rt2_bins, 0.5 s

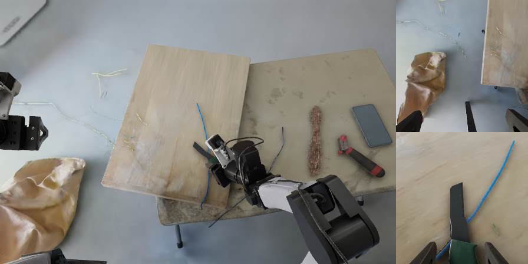R 339 -82 26, 53 54 -66, 71 -70 0, 53. L 274 350 313, 44 -1 -90, -3 -100 0, 92. Camera -5 -47 904, 45 2 -89, 5 -100 0

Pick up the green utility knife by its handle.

0 127 128 121 128 128 128 105 128 128 128 128 128 128 0
